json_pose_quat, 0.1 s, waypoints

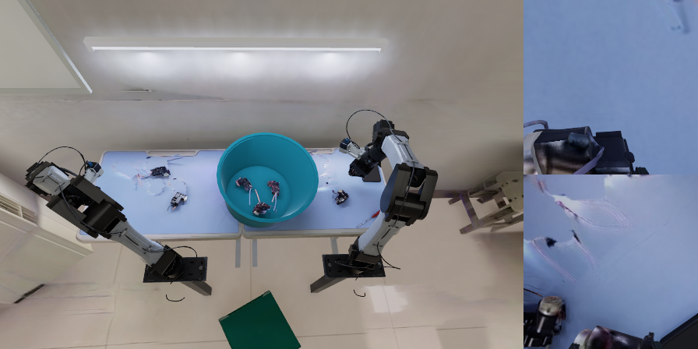R 341 -352 87, 11 20 -97, 73 -69 -6, 40. L 236 597 81, 21 -12 -97, -19 -98 8, 26. Camera -175 41 991, 49 -3 -87, -2 -100 2
{"right": {"position": [0.341, -0.352, 0.087], "rotation": [0.071, -0.913, -0.390, -0.091], "gripper": 0.040}, "left": {"position": [0.236, 0.597, 0.081], "rotation": [0.050, 0.988, -0.092, 0.111], "gripper": 0.026}}

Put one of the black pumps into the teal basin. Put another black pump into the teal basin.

{"right": {"position": [0.347, -0.354, 0.132], "rotation": [0.058, -0.912, -0.389, -0.114], "gripper": 0.000}, "left": {"position": [0.239, 0.604, 0.132], "rotation": [0.024, 0.987, -0.100, 0.124], "gripper": 0.000}}
